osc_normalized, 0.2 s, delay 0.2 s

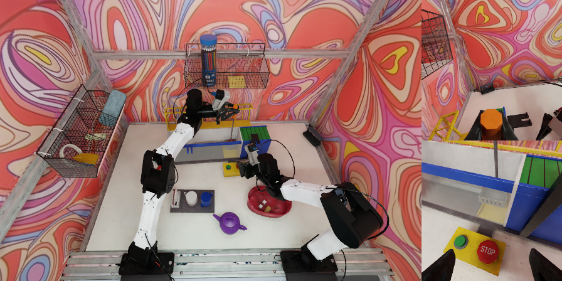R 391 -102 127, 81 36 -47, 40 -92 0, 80. L 506 -49 338, 5 -100 2, -98 -5 -17, 17. Camera -118 65 891, 64 -1 -77, -1 -100 0

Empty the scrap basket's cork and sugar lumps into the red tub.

[0.000, 0.000, 0.000, 0.000, 0.000, 0.000, -0.76, 0.000, 0.000, -0.007, 0.004, 0.002, -0.001, 1.00]
